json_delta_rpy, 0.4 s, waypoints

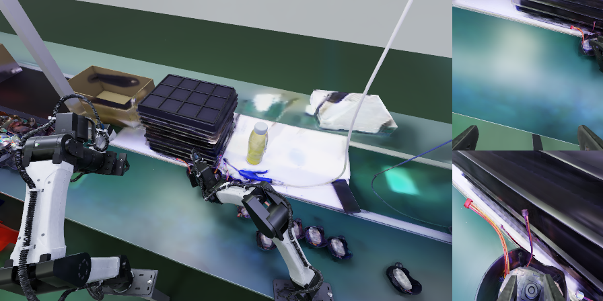R 449 121 49, 77 43 -47, 49 -87 0, 25. L 276 351 292, 47 -1 -88, -2 -100 0, 94. Camera -100 -23 844, 65 1 -76, 5 -100 3

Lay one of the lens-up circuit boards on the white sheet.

{"right": {"position": {"x": -1.1, "y": -1.7, "z": -3.3}, "rotation": {"roll": -0.6, "pitch": 0.6, "yaw": -0.1}, "grip": 0.25}}
